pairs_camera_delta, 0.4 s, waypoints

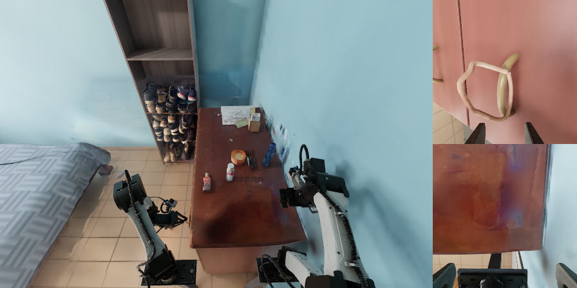R 308 232 665, 0 50 87, 100 -1 1, 92. L -182 423 911, 82 25 51, 54 -61 -58, 36. Camera 839, 0 -70 -72

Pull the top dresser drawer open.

R: position x=+0 y=+0 z=+0 rotation rx=+0.0 ry=-0.1 rz=-0.1 | L: position x=-3 y=-11 z=+21 rotation rx=+4.5 ry=-3.0 rz=-0.3 grip=-1
